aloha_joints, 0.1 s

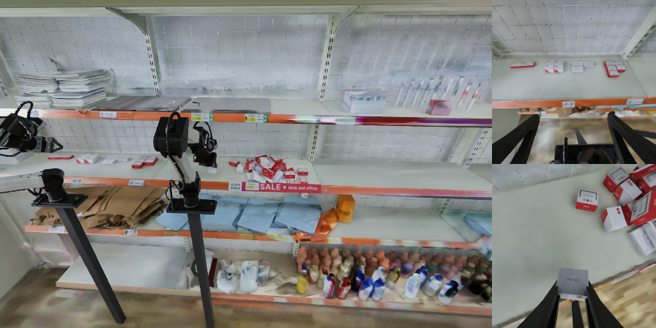R joints 0 63 29 -25 14 13, 259 -352 80, 50 -25 -83, -33 -94 8, 33. L joints -54 8 52 -91 -42 -37, 107 353 237, 84 -2 -55, -1 -100 2, 94. Camera -758 -599 666, 87 6 -49, 7 -100 0
[-0.937, 0.135, 0.909, -1.592, -0.729, -0.638, 1.00, -0.006, 1.099, 0.509, -0.440, 0.244, 0.233, 0.35]

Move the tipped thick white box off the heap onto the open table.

[-0.937, 0.135, 0.909, -1.592, -0.729, -0.638, 1.00, 0.109, 1.081, 0.528, -0.496, 0.137, 0.133, 0.00]
